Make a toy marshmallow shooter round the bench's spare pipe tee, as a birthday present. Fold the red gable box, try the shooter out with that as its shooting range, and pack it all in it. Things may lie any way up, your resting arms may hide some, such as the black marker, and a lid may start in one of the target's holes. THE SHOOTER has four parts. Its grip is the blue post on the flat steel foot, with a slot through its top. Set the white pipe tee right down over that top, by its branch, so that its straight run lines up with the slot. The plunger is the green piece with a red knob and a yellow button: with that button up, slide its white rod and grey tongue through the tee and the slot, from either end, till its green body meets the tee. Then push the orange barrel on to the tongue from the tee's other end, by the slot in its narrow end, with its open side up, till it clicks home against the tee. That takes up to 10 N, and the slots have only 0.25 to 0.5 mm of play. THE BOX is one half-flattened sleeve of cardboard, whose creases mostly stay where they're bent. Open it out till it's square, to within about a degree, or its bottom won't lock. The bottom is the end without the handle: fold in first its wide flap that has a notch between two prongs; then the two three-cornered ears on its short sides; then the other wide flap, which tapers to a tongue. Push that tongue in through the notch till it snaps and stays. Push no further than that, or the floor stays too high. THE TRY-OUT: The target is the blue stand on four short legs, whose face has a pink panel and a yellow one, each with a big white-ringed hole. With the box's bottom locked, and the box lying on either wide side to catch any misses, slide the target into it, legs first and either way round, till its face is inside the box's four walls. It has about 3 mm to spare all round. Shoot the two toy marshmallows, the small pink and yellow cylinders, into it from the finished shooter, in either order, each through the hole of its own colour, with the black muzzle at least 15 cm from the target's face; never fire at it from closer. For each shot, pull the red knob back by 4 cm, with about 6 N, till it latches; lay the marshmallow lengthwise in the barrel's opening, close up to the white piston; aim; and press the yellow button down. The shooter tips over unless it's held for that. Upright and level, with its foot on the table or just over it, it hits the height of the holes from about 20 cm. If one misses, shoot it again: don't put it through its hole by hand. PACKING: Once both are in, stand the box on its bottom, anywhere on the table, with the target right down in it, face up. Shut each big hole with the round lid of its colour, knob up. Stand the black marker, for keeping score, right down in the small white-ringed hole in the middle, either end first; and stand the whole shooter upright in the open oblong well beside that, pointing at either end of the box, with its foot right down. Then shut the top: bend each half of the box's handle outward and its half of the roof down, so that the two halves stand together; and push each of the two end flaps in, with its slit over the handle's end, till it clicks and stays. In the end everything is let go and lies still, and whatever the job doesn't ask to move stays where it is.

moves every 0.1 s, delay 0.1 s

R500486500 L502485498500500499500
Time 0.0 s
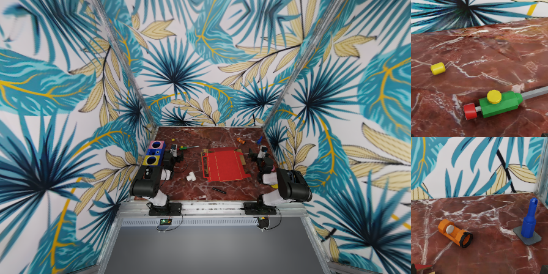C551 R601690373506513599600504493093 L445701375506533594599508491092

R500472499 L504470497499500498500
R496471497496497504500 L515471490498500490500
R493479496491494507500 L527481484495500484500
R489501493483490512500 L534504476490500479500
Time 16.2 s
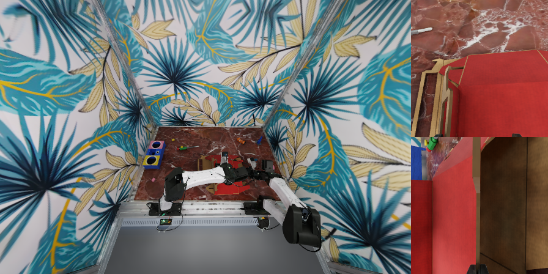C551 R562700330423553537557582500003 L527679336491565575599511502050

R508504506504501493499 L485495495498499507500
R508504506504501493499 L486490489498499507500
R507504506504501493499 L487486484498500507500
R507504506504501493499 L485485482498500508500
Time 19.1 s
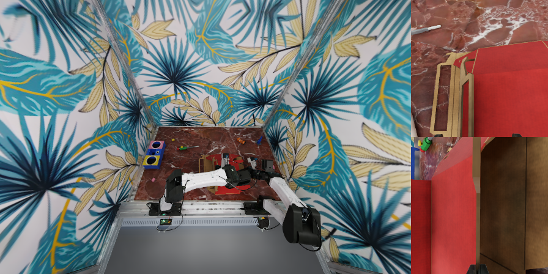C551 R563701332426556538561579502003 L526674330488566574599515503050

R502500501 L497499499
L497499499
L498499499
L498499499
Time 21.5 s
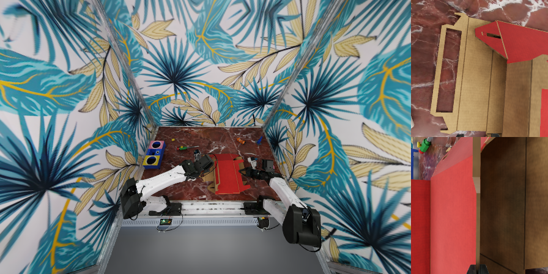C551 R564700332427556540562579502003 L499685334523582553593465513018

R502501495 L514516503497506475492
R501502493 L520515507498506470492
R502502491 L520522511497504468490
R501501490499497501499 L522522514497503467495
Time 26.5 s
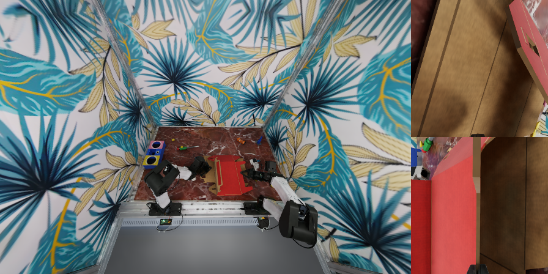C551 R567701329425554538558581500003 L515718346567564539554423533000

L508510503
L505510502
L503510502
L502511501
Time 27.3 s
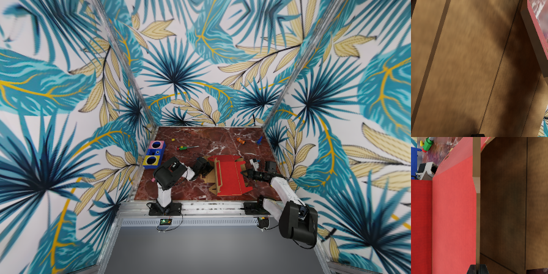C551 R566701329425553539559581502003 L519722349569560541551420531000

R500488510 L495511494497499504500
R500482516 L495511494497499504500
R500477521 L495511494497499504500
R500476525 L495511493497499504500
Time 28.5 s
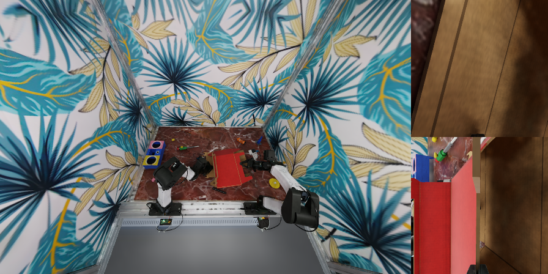C551 R565691342422552536556583502003 L519722350568559543550419531000

R504490528502503497499 L495514490496500504500
R505492524502503497499 L495514490496500504500
R505494522502503497499 L495514490495500505500
R505495520502503497499 L494514490495500505500
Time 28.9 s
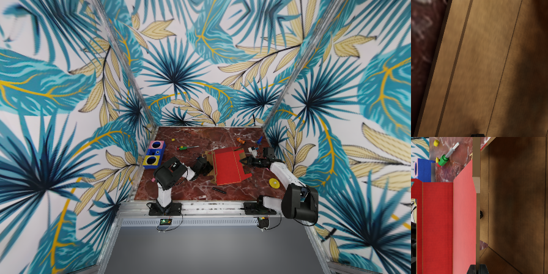C551 R565690347422552536556583502003 L520722350568559544550419531000

R504495522502504497499 L494513491496500504500
R504495522501504497499 L494513492496500504500
R504495522501504497499 L494512492496500504500
R505495521501504497499 L494512492496500504500
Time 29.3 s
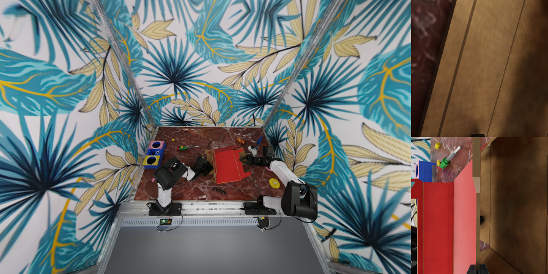C551 R565690349422551536556583503003 L520722349568559543550419531000

R505496518501504497499 L494512492496500504500
R505496515501504497499 L495512492496500504500
R505496513501504496499 L495512492496501504500
R505496513500504496499 L495512492496501504500
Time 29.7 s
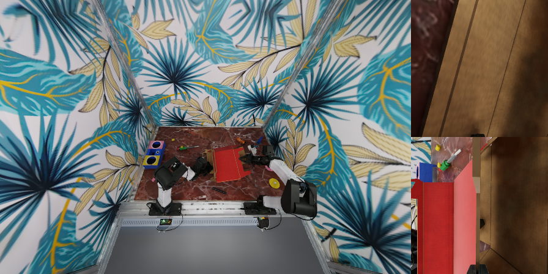C551 R564689351422551536556583503003 L519722349568559543550419531000

R505496513500504496499 L495512492496501504500
R505496513500504497499 L495511492496500504500
R505497513500504497499 L495511492496500504500
R505497512500504497499 L495511492496501504500
R505497512500504497499 L495511492496501503500
R505497512500504497499 L495511492496501503500
R505497512500504497499 L495511493496500504500
R505497512500504497499 L494511493497500504500
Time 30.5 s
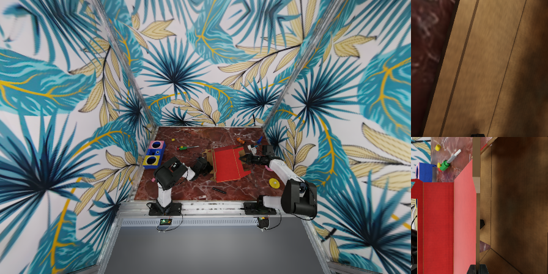C551 R564689351422551536556583503003 L519722349568559543551420531000

R506497511500504497499 L494511493497500504500
R506499509500503497499 L495511493496501503500
R505501506500503498499 L495511493496501503500
R504501504500502498499 L495511493496500503500
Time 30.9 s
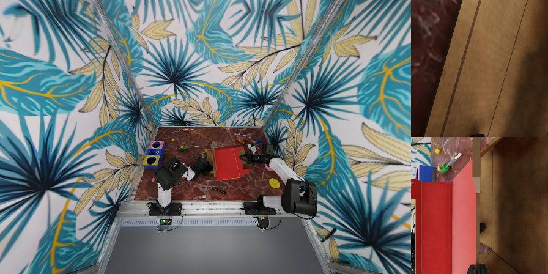C551 R564688353423552537557582503003 L519722349568559543551420531000

R504502504 L494511493497500504500
R504502504 L494511493497500504500
R504502504 L495511493497500503500
R504501504 L495511492496501503500
R504502504 L495511492496501503500
R503501503 L495511493496501503500
R503501502 L495511493497500503500
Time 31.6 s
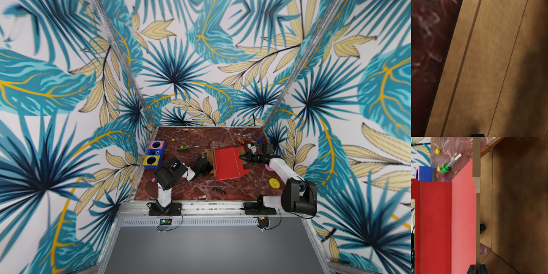C551 R564688353423552537557582503003 L519722349568560543551420531000

R503501502 L495511493497500504500
R503501502 L494511493497500504500
R503501502 L495510493496501503500
R503501502 L495511492496501503500
R503501502 L495511493496501503500
R503501502 L494511493497500504500
R502501502 L495511493497500503500
R502501501 L495511493497500503500
L495511493496501503500
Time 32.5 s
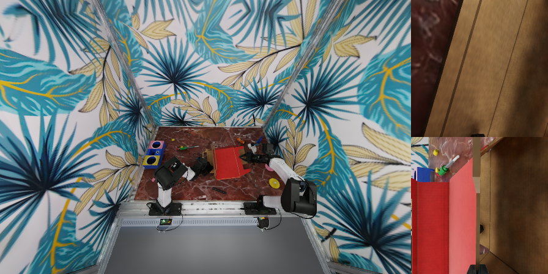C551 R565688354424553538558581502003 L519722349568559544551420531000

L495511492496501503500
L495511493496500503500
L495503494497500504500
L495496496496500504500
L496488498496501503500
L496481499497501503500
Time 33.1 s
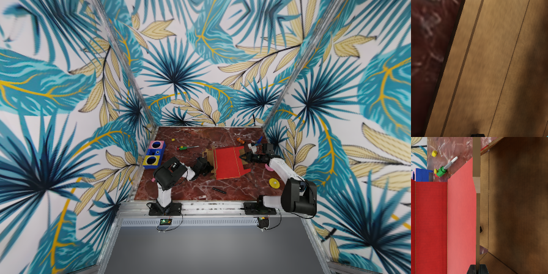C551 R566689354425554539559581502003 L519722349567561543552421533000

R498499499 L498482501
R496498498 L501482503
R496500493 L504483499503506497500
R496502488 L505482494504511497500
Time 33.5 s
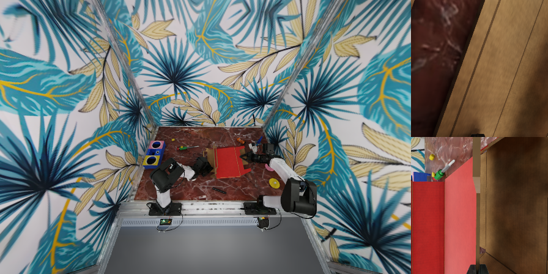C551 R566689355426554540559581500003 L518722347564566539556425536000

R496504483 L505482489504515496500
R496505479 L505482486505517496500
R495507476500497501499 L505483485505518496500
R494508475500496501499 L505483484505519496500
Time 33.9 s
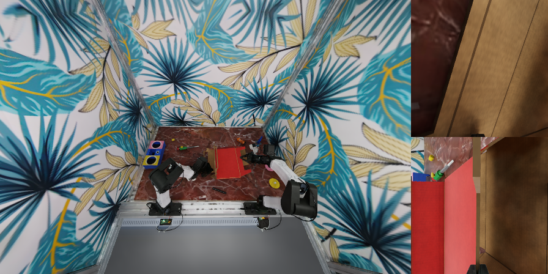C551 R567689353427554541560580500003 L518722343568567530560426531000

R494509473499496502499 L505482485505519495500
R494509473499495502499 L504481485505519495500
R493510472499495502499 L505481484506519495500
R492510471499494502499 L505481484506520495500
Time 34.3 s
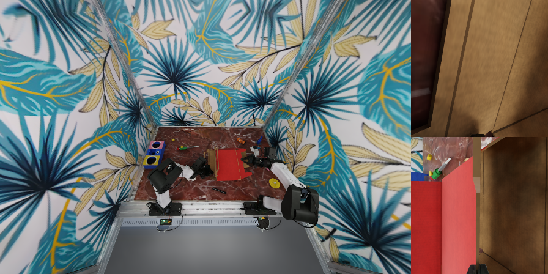C551 R568691349428555542560580499003 L519722337572567517564426521000

R491510469499494502499 L505482484506520495500
R491509470499494502499 L506481485505520494500
R491509469499494502499 L506480486505520494500
R491509470499494503499 L508479487506520494500
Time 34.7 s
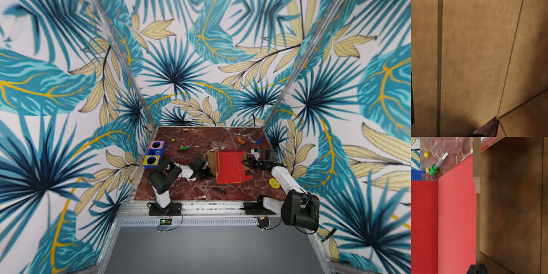C551 R569692345428555543560580499003 L519722331574567504567426510000

R490508475499493503499 L507479493506514494500
R490508476499493503499 L507480494506513493500
R490507476499493503499 L507481494506513493500
R490508474499493504499 L508480494506513493500
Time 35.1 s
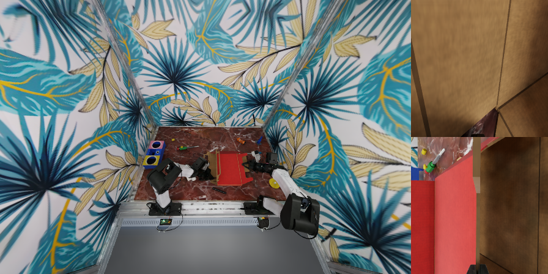C551 R569694341429556543561579498003 L519722326574567493567426502000

R489506477499493504499 L508480498506510493500
R489506478499493504499 L508481498505510494500
R488505478499493504499 L508482498505510494500
R489505476499494505499 L508481497505511494500
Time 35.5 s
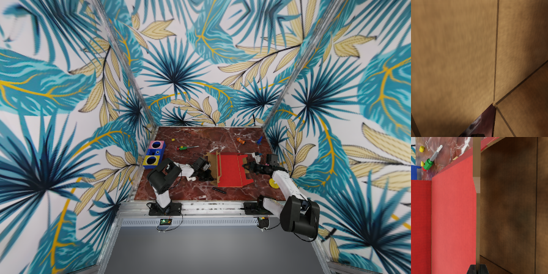C551 R570695339429556543562579499003 L519721324574567487567426496000

R489505476499494505499 L508483496505510494500
R488505479499494505499 L507485497504508494500
R488504482499493505499 L507485499504506494500
R488503483499493505499 L507485502504505494500
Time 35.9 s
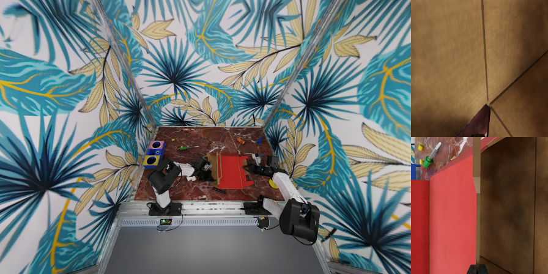C551 R570695337430556543562579498003 L519721322573566483566425491000

R488503484499493505499 L508485504504504494500
R488502484499493505499 L508484505504503494500
R488502485499494505499 L508485505504503494500
R488502485499494505499 L508486505504502494500
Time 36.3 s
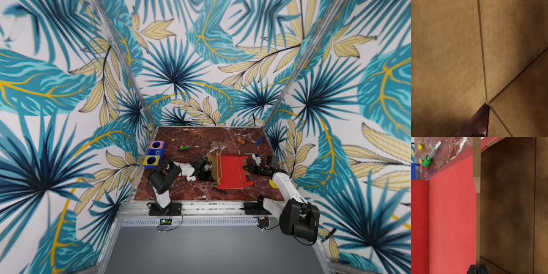C551 R570695337430556543562578499003 L519720322573566482566425490000

R488502485499494505499 L508485505504502494500
R489502485499494505499 L508485505504502494500
R489502485499494505499 L508485505504502494500
R490502487499494505499 L508485505504502494500
R490501488499495504499 L508485505504502494500
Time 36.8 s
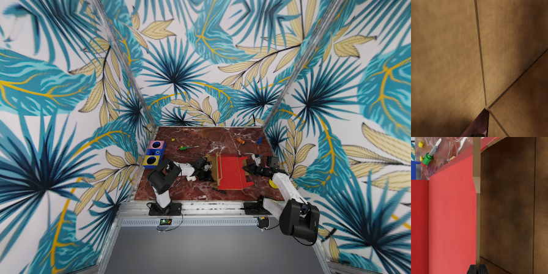C551 R569696336429556542562579499003 L519720322573566482566425490000

R491501489499495504499 L508486505504502494500
R491501489499496504499 L507487505504502495500
R491501489499496504499 L505490504504501496500
R491501489499496504499 L503492503503501497500
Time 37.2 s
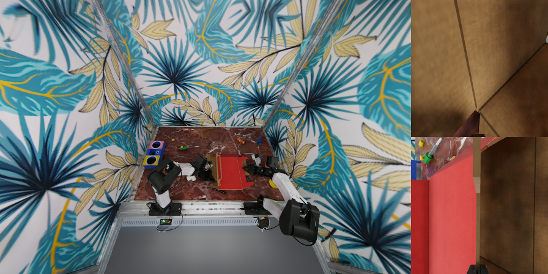C551 R569696336429556542562579499003 L520719322574564481564424489000

R491501490499496504499 L502493503503501497500
R491501490499496504499 L502493503503500497500
R492501491499496504499 L502493503503500498500
R493500492500496503499 L502494503502500498500
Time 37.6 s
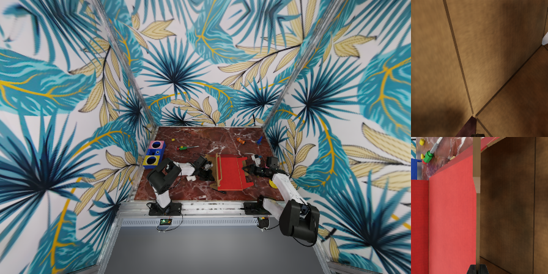C551 R569696335428556542561579499003 L520718322575564481563423488000

R493500492500496503499 L501494502
R493500493500496503499 L501495502
R493500493499496503499 L501495502
R493500493499496503499 L501495502
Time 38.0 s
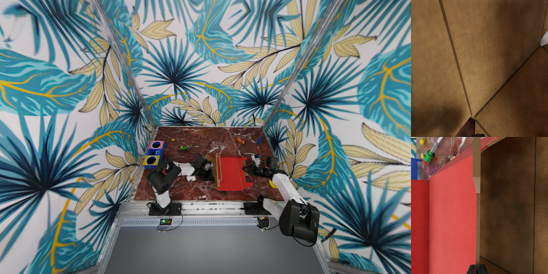C551 R569696335428555541561579500003 L520718322575564482563423488000

R493500493499496503499 L501495502
R493500493499497503499 L501495502
R494500493499497503499 L501495502
R494500493499497503499 L501496502
R494500493499497503499 L501498501
R494500493499497503499
